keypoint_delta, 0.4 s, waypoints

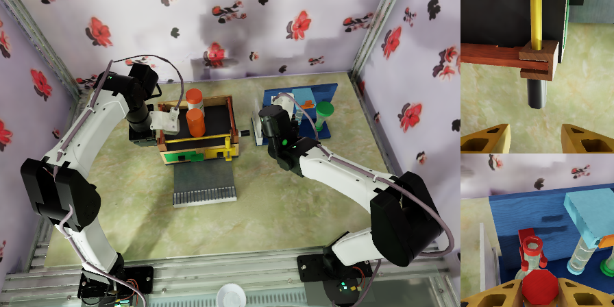R 138 646 525, 15 41 90, 99 -8 -13, 20. L -253 660 470, -8 98 20, 12 21 -97, 32. Camera 841, -2 85 52, 100 2 0

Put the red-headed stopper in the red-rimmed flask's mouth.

R497481505519479505480485510 L501501501502500497501498505
